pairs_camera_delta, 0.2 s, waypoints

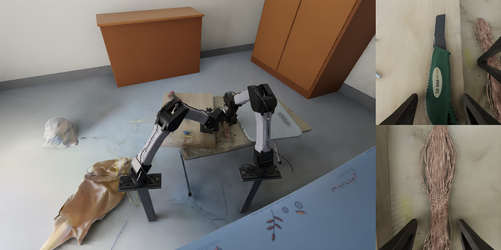R 259 -4 1272, -9 56 83, 100 3 10, 62. L 136 17 1204, 6 12 99, 100 -3 -6, 67. Camera 853, 0 -73 -68

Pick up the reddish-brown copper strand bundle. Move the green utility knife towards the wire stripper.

R: position x=+0 y=+0 z=+0 rotation rx=+0.1 ry=+0.1 rz=+0.0 grip=-1 | L: position x=+1 y=-1 z=-1 rotation rx=+0.1 ry=+0.2 rz=-0.3 grip=-1
